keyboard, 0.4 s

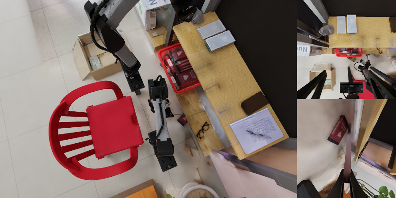R 183 1066 85, 79 54 -28, 59 -80 12, 13. L 143 467 462, 44 88 17, 38 -1 -93, 93. Camera 1232, 0 98 20, 100 0 0

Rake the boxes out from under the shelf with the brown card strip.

R> s1 x13
